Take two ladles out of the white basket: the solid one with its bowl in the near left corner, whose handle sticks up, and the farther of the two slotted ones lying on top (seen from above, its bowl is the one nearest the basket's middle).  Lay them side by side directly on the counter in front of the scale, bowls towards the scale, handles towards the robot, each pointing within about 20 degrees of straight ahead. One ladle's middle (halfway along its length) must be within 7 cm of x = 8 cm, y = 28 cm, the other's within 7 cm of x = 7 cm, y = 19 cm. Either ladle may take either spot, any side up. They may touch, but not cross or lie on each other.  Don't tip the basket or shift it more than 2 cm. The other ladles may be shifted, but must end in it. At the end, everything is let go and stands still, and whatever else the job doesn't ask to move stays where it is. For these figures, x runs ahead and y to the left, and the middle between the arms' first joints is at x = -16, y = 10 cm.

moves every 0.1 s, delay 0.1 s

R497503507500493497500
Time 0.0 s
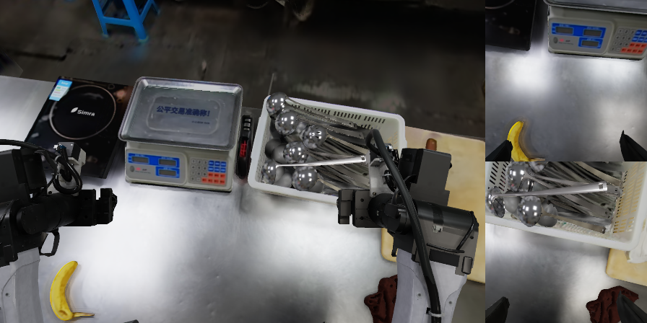C563 R556652305500590544600500500092 L419652306500588547600499500092

R494506513499485494500
R493509519499479492492
R491509521500475491492
R490507521501474490491
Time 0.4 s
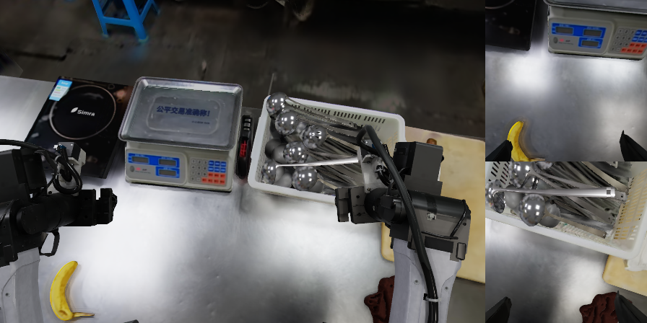C563 R555655308498591542599496512086 L419652306500588547600499500092

R488506521501473490495
R488506521500472490493
R489505522501472490495
R489502524503472490493
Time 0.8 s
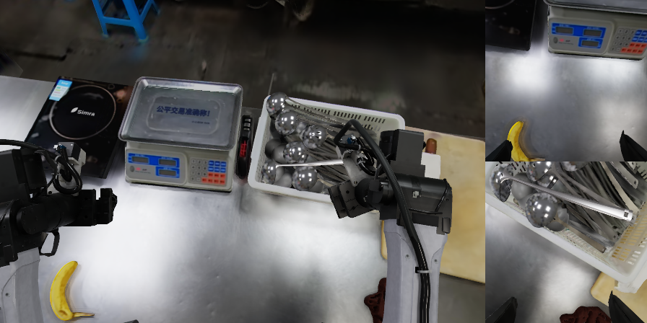C563 R553660314496592538592489537076 L419652306500588547600499500092

R489498525504472490500
R488496525505472490494
R488496526505472490500
R489496526505472490493
